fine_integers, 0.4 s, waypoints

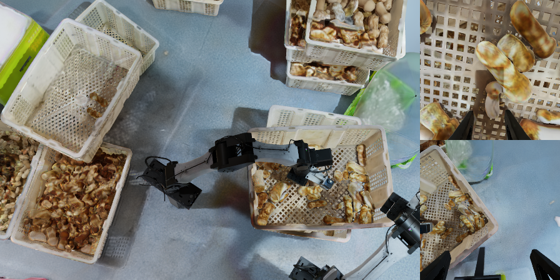R 279 -362 679, 46 -2 -89, -3 -100 1, 94. L 281 -67 376, 2 -22 -97, -100 -2 -1, 37. Camera -241 -17 2209, 24 16 -96, 56 -83 0
27858,-36189,67938,30379,-441,7401,9447,28134,-6736,37579,21286,-20880,2555,3719

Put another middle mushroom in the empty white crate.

27862,-36177,67940,30382,-436,7404,9460,27882,-6695,35144,21475,-20874,2075,3632
